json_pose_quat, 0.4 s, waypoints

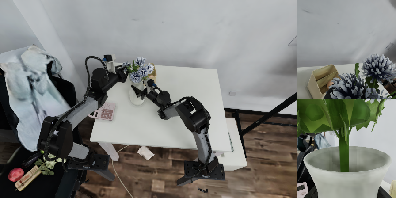R 407 86 189, 53 81 24, 84 -54 -1, 69. L 429 137 297, 84 -54 -5, -46 -76 46, 32. Camera -161 -5 965, 52 2 -86, 7 -100 2
{"right": {"position": [0.407, 0.086, 0.189], "rotation": [0.380, -0.543, -0.291, -0.690], "gripper": 0.069}, "left": {"position": [0.429, 0.137, 0.297], "rotation": [0.343, 0.723, -0.034, 0.599], "gripper": 0.032}}

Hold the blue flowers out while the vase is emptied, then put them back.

{"right": {"rotation": [0.380, -0.542, -0.292, -0.690], "gripper": 0.029}, "left": {"position": [0.426, 0.137, 0.269], "rotation": [0.349, 0.721, -0.029, 0.598], "gripper": 0.000}}
